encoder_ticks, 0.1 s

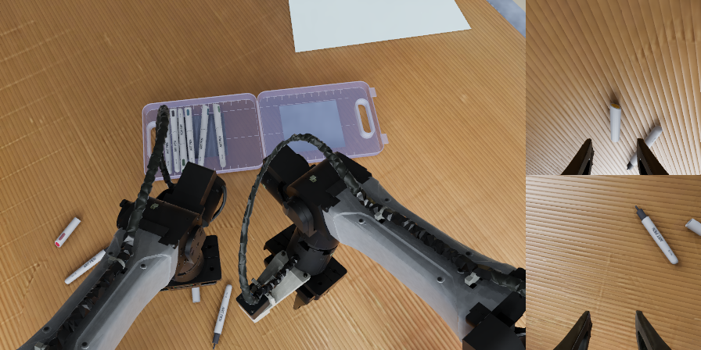R joints 32 99 71 -70 -24 -96, 192 -28 83, -34 27 -90, 79 61 -12, 41. L joints -26 92 58 -57 -1 -28, 239 117 52, 1 2 -100, 4 -100 -2, 41. Camera 76 22 798, 39 -4 -92, -10 -99 0
2417,3177,2851,1248,1773,958,41,1754,3089,2712,1401,2035,1727,41

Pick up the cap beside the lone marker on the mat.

2420,3187,2860,1243,1759,952,42,1755,3089,2706,1389,2050,1722,42
